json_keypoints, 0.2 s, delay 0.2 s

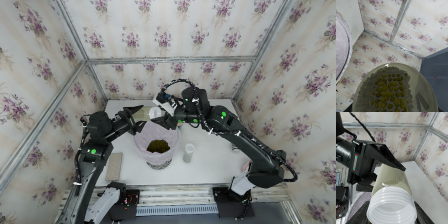R 229 89 444, 36 85 -37, 93 -34 14, 57. L 257 154 415, 69 -72 -9, 37 24 90, 63. Camera -127 53 878, 64 -2 -77, -2 -100 0
{"right": {"points": [185.0, -13.6, 489.3, 192.7, 101.7, 439.2, 264.5, 75.9, 449.8]}, "left": {"points": [174.2, 240.0, 425.8, 272.6, 164.1, 452.0, 242.1, 144.2, 377.5]}}

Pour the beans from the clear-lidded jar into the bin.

{"right": {"points": [175.7, -37.0, 498.9, 194.3, 67.9, 436.2, 242.3, 63.3, 470.9]}, "left": {"points": [173.8, 240.8, 427.0, 268.2, 162.2, 444.4, 245.4, 147.4, 387.7]}}
